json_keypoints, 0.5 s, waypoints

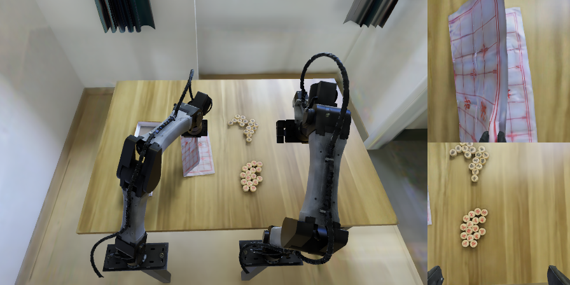R 281 -284 321, 48 -3 -88, -3 -100 2, 93. L 447 30 113, 39 -1 -92, -2 -100 0, 8. Camera -157 -13 932, 56 -3 -83, -3 -100 2
{"right": {"points": [222.9, -280.4, 426.4, 282.3, -227.5, 320.2, 279.0, -340.6, 322.3]}, "left": {"points": [399.6, 30.1, 223.4, 446.4, 15.4, 113.0, 446.9, 43.6, 113.0]}}

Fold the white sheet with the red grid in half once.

{"right": {"points": [222.9, -280.4, 426.5, 282.2, -227.4, 320.3, 279.0, -340.6, 322.4]}, "left": {"points": [402.6, -16.2, 175.7, 450.0, -21.0, 65.1, 448.2, -1.1, 65.3]}}
